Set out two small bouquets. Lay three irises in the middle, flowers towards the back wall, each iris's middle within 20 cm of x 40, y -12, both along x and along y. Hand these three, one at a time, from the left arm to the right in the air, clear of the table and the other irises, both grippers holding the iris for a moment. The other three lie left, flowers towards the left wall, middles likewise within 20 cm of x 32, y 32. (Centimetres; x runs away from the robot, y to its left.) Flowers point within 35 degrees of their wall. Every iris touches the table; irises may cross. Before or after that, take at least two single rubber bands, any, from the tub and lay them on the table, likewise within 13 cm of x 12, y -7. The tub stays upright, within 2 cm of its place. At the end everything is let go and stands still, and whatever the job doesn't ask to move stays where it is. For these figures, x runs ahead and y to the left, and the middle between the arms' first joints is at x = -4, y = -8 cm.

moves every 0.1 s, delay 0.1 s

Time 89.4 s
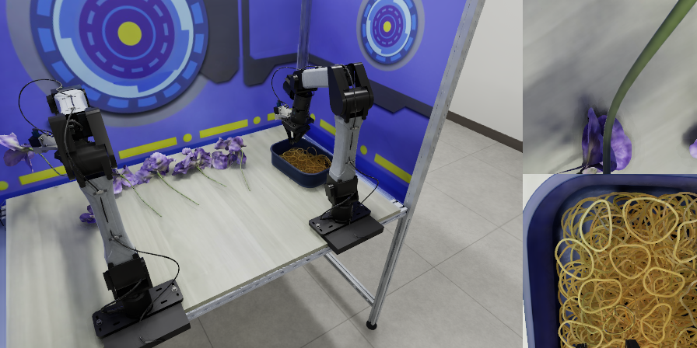C535 R533664529487598514574501567021 L370649455463593497495501600002

R500502498 L488541516498471500499
R500502499 L490548513497471500499
R500502498 L492553510497472499499
R500501498 L493556507497474499499
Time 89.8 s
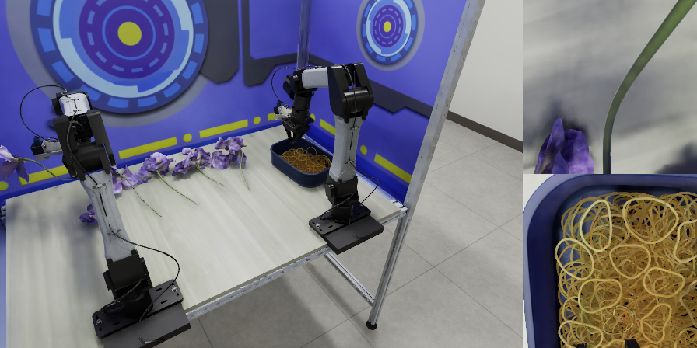C535 R533664529487598514574501567021 L366659462465593487468501595002

R500501499 L495542503497481499499
R500502499 L497542501497485500499
R500501499 L497545501497488500499
R500502499 L498545500496490499499
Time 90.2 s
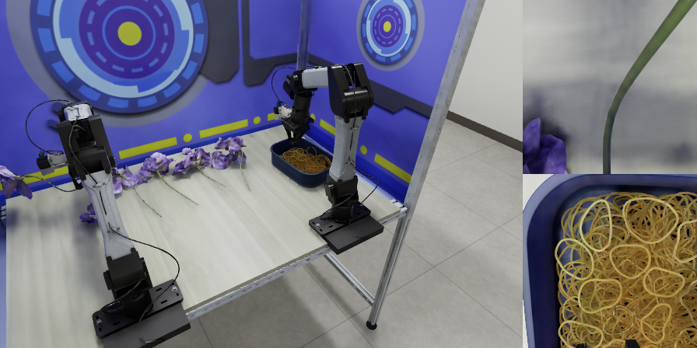C535 R533664529487598514574501567021 L364669465468593481451501587002

R500501499 L500550495494494498499
R500502498 L501548494494496498499
R500501499 L503546490493498497499
L505545488492498496499
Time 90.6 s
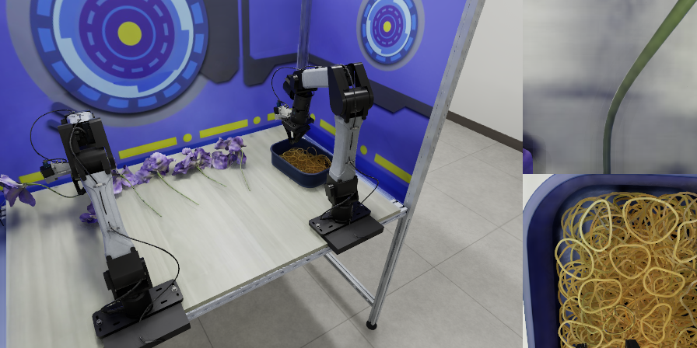C535 R533664529487598514574501567021 L363677467468593481445498584002

L505542487491499496499
R500501499 L505539487492499497499
L505537488492500497499
L505536487492500497499
